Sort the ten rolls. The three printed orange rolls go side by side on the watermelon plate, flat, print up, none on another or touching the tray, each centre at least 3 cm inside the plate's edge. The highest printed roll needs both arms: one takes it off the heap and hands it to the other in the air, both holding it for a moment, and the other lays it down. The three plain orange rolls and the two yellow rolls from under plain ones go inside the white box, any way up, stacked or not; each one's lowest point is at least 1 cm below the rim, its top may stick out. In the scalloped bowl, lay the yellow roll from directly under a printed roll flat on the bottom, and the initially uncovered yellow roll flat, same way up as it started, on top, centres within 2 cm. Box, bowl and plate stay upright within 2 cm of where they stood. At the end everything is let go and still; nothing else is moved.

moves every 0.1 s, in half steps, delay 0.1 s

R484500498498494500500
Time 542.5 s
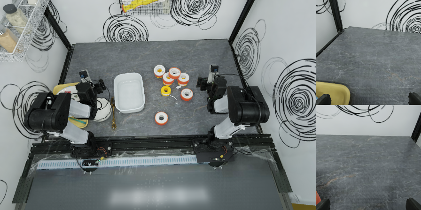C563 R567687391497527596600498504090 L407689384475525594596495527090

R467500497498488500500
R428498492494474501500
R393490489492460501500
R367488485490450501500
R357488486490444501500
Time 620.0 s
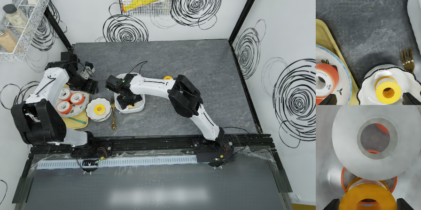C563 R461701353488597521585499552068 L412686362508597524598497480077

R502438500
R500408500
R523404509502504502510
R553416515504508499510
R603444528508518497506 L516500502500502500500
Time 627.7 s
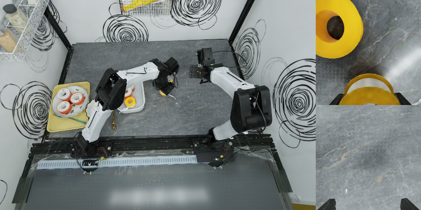C563 R555683392506579561600500491077 L508705375515598515579498438057

R413540510 L357396458506466497490
R383554515 L348438457504464499490
R374554522502506502500 L355460458504464499490
R373542530507508503500 L359470458506464497490
R374530536511510505500 L361468461507462495490
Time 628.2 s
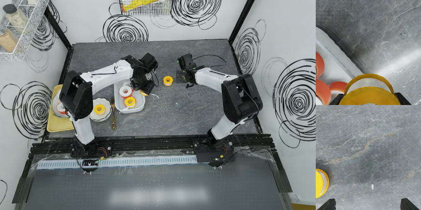C563 R536694391505582557600497495077 L480692364511598517589498455057

R392522534513512504500 L362466465511462494490
R405522530511512505500 L364468465511464494490
R430518522508510503500 L363472463510464497490
R446512518507508503500 L361476459508466499490
R467504513507506503500 L360480453506468499490
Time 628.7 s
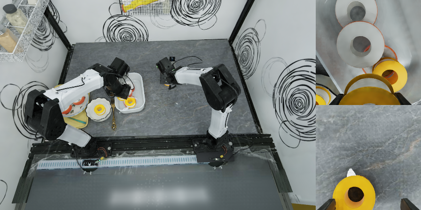C563 R517701394506581559600498493077 L451689356508597522598497480057

R479500511504506501500 L357486448504470501490
R487500510 L369504446502474502490
R487500508 L381522446500480500490
R489502506 L417548457498490500490
R488504504 L448562473500498498490
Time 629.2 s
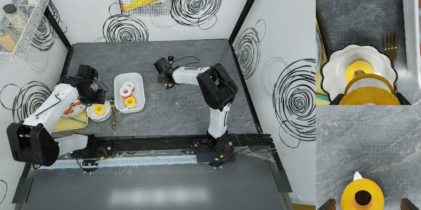C563 R515701396506580560600499491077 L421691346500597524600498507057

R490502503 L481554495506506497490
R496502501 L497538508510508497490
L503512520514506498490
L503498520512504498490
L502492516510502497490
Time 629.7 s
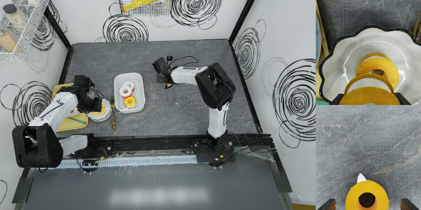C563 R514701396507579561600499490077 L417701343500598521600499507057

L503492510508502497490
L503494506506502497490
L503494504
L503494504
L502494502
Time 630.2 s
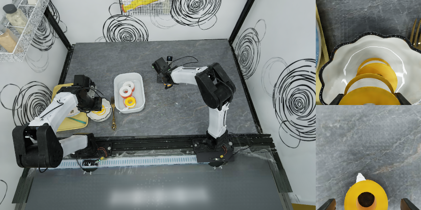C563 R514701396507579561599498490077 L417701344500597524600498506057

L500496502
hold
hold
hold
hold
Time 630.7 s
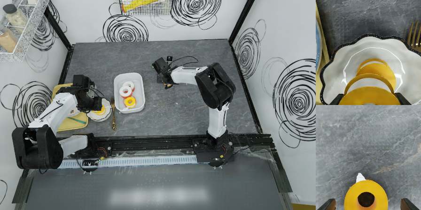C563 R514701396507579561599498490077 L417700344501597525600497506057

R498510500 L500508500
R498518500 L500516502
R496534503 L500522502
R495542505 L501524504
R495542505 L501518506
R498538500 L501510506
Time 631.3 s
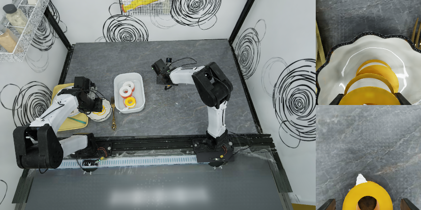C563 R514706397508580560599498490077 L417703344501597525600497506057

R500524498 L501504506
R500514498 L501504504
R500508498 L500504502498500500514
R501508496 L500504500498500500512
R503510495 L500502500498500500510
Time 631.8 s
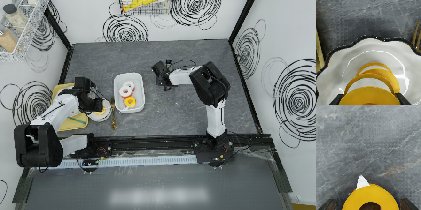C563 R513709397507579560599498490077 L417704345501597526600497506063

R503510493
R503508495 L500482500
L500466500
R500500500502498502460 L486428514498506500522
R500498500502498500460 L470398531500512500522
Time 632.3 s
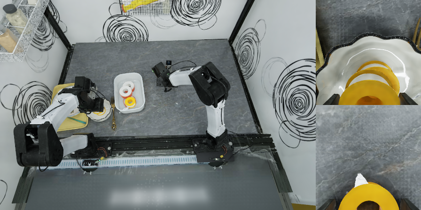C563 R513710396507579560600499490068 L417703344501597524600497506073

R500498498500498500460 L443390553496524501511
R500498498500500500460 L427408557490534501500
R500480498500500500460 L430436550484540500500
R501466496498498498460 L441450543486544500500
R491426493 L462462530488540498500
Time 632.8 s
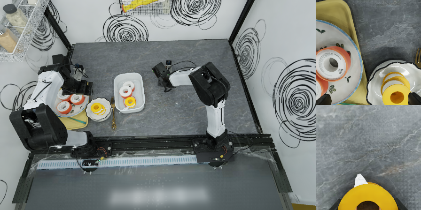C563 R513710397507579562599499490057 L403684359502597524600499496089

R479386493498496500490 L473468520492532497500
R439356495502490502490 L490480503493522497500
R410348491503486504490 L501486496495514497500
R386384478500482500490 L507490491497510496500
R378422467495480497490 L505490495497506496500
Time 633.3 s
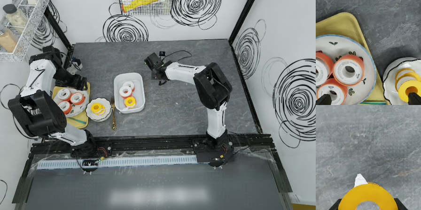C563 R501690397501577563600501497057 L398681363505598519598498482089

R376472463493480491490 L504490499
R376504465490480487490 L502490500
R378512469492480489490 L502492500
R379504475495480493490 L502496498
R398506480497484494490
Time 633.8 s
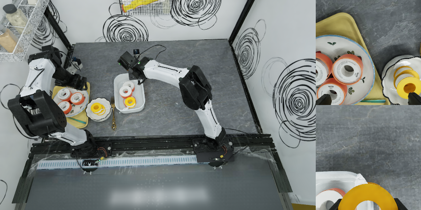C563 R470685391490578562599500515057 L398680362507598519598497479089

R415514484497486494490
R456530488497492492490
R485540494497496492490
R504526499497500494490
R507512503
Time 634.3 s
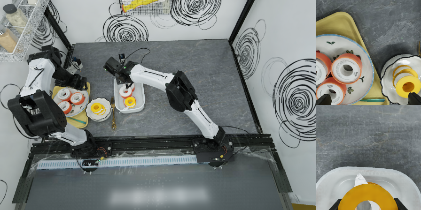C563 R455689388487579560597499522057 L398680362507598518598496479089

R503504506
R503504506
R503502506
R503504506
R503502506
R503500506
R501498504
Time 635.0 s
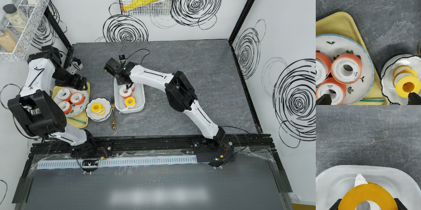C563 R456691388487579560597499522057 L398680362507598518598496479089

R500496502
R500494502
R500494502
R500494500
R498496500
R498494500
R500496502
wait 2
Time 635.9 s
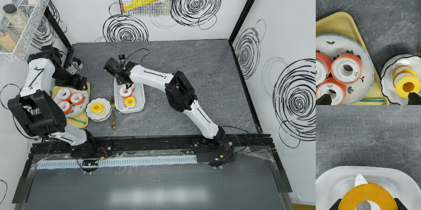C563 R455690388487579560597499523057 L398680362507598518598496479089

hold
R502512498
R502522498
R502538500
R502552500
R500550500
R498546502
